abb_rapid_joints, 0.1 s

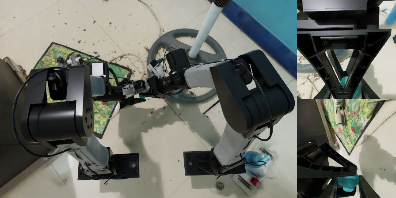R joints 20 113 47 -6 -52 22, 265 54 177, -10 81 -58, 7 -58 -81, 35. L joints 3 108 37 -13 55 85, 260 62 170, 10 -81 -57, -99 -11 -1, 44. Camera 52 53 846, 27 -2 -96, -4 -100 1
T_ROB_R: MoveAbsJ [20.0,113.3,47.0,-6.1,-52.5,22.1], vmax, fine, tool0;
T_ROB_R: g_MoveTo 35.2;
T_ROB_L: MoveAbsJ [3.1,108.2,36.6,-13.0,54.8,84.5], vmax, fine, tool0;
T_ROB_L: g_MoveTo 43.9;

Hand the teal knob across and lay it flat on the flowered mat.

T_ROB_R: MoveAbsJ [20.0,113.3,46.9,-6.3,-52.7,22.1], vmax, fine, tool0;
T_ROB_R: g_MoveTo 29.0;
T_ROB_L: MoveAbsJ [4.1,109.3,35.0,-12.8,54.6,84.6], vmax, fine, tool0;
T_ROB_L: g_MoveTo 31.3;
